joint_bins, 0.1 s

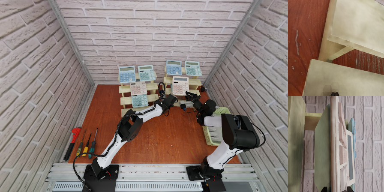R joints -11 105 41 66 -35 -91, 470 -261 188, 88 48 4, -5 2 100, 20. L joints -49 140 116 -19 -24 -53, 471 -128 79, 74 -24 -64, 7 -91 41, 0. Camera -48 60 799, 63 0 -78, 0 -100 1

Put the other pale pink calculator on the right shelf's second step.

128 128 128 128 129 127 0 128 128 128 128 128 128 0
